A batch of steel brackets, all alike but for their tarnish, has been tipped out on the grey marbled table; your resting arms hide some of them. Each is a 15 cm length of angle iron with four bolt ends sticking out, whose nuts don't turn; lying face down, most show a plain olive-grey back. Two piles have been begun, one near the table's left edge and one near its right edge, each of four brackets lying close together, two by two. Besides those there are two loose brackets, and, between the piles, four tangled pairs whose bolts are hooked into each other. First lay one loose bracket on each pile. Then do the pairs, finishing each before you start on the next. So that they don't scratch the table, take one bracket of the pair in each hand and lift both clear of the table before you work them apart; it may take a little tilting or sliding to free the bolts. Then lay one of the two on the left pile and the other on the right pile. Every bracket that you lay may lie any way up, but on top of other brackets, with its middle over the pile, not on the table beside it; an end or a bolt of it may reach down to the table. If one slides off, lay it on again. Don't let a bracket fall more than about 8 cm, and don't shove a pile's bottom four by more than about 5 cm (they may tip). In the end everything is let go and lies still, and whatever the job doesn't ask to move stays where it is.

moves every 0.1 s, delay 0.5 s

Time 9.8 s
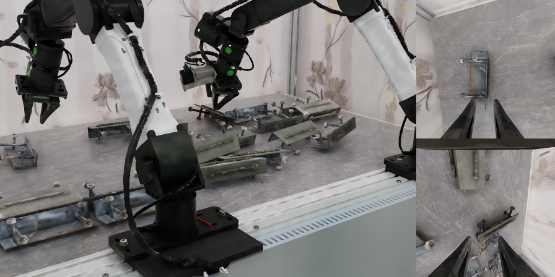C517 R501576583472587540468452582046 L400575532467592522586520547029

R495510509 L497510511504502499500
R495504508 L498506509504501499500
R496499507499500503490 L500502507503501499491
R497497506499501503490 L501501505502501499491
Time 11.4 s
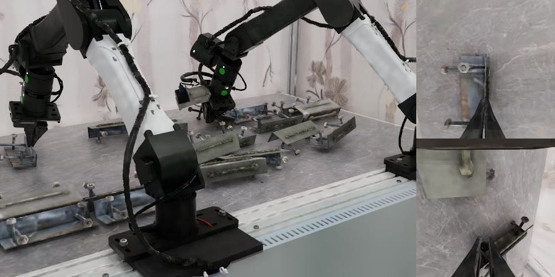C517 R498589588471587540468452582012 L395590535471593524587515547003

R502483499 L501483499
R502473499 L501472499
R501463500 L501463499
R499455501 L498455501
R497453504503501503490 L498458501502500503498
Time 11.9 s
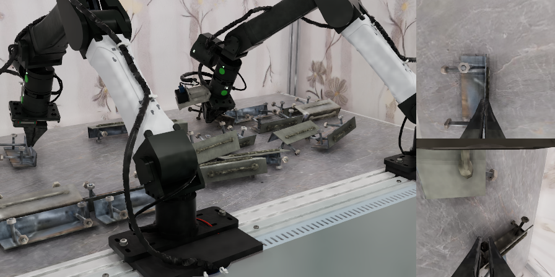C517 R497589588471587540468452582013 L395589535471593524587515547003

R497454505504501504490 L499461500502500503498
R497461505505501504490 L500470499502500503498
R498466505505501505490 L499474499502500503498
R497468506506501505490 L498474501503500504498
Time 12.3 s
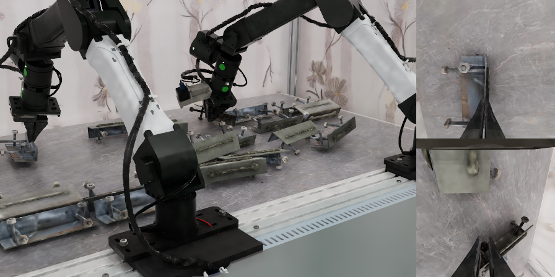C517 R499587587474590536466457583013 L396586535474594522588513546003

R495467506506501506490 L496473502504500504498
R495467507506501506490 L495473503504500505498
R495467507506501506490 L495473504504500505498
R495467507506501506490 L495474504504500505498
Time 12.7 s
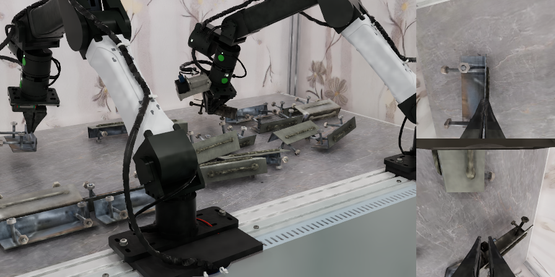C517 R499583586476591534465459584013 L397581535475594521588513546003

R495470507506501506490 L496477503504500504498
R496476506505501505490 L497481501503500504498
R497488505504501502490 L498487501502500503498
R498500503 L498495500
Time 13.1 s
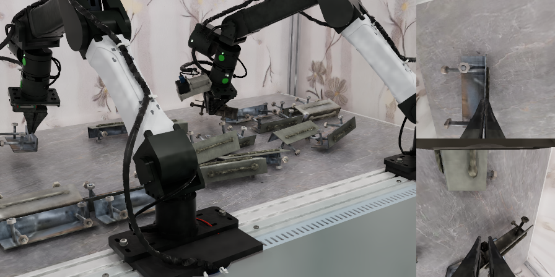C517 R499583586476591534465459584013 L397581534476595521588513546003

R499507501 L498503499
R500509500 L499506499
R499509499 L499506499
R499509499 L499506499
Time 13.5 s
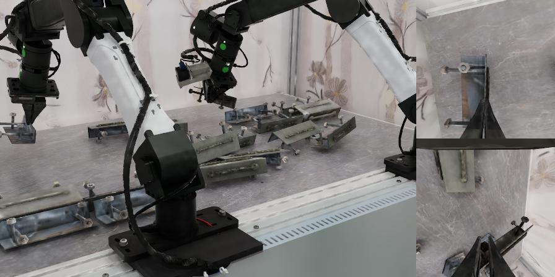C517 R498574587471588538468454583013 L396575535473593524588514546003

R500509499 L499506500
R500509499 L499505500
R500509498 L500505500
R501509498 L500505500
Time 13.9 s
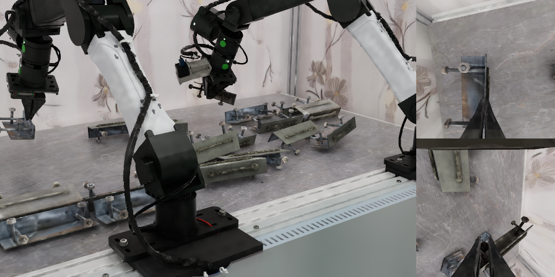C517 R498573588471587540468452582013 L396574535472593525587514546003

R501509499 L500506500
R502508499 L501505499
R502506499 L501505499
R501503499 L501505499
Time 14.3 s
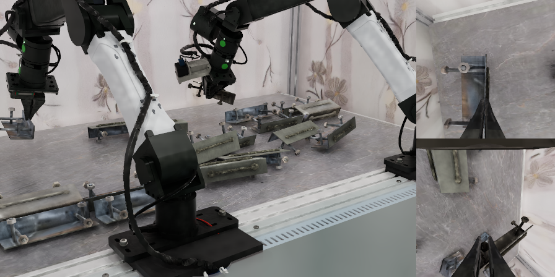C517 R498572589471587540469452582013 L396574535471593525587515546003

R501501499 L500504499
R501501499 L501504499
R504500499 L503498493
R508498500 L506492487
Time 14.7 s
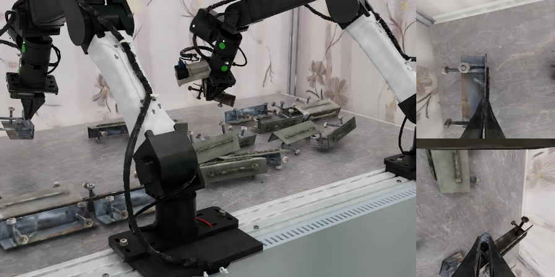C517 R498574589471587540468452582013 L396574535471592525587515546003

R513496500499499499490 L509481476499500498498
R516489501 L511464470
R516481503499499501490 L511451469504500501498
R516474504 L515448468505500501498
R516467503500498504490 L519455467504501499498
